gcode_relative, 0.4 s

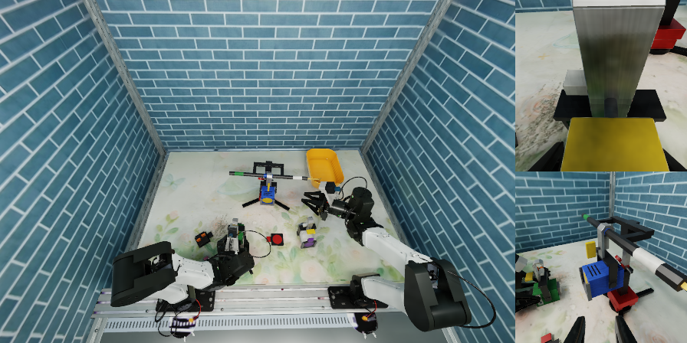R 292 -131 210, 44 89 -11, 90 -45 0, 27. L 209 138 41, 90 -7 -42, -8 -100 0, 73. Camera -127 61 877, 64 -2 -77, -2 -100 1

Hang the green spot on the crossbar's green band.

T2 G91 G1 X-0.4 Y-0.6 Z-0.5 A0.3 B0.1 C0.0 S31.3
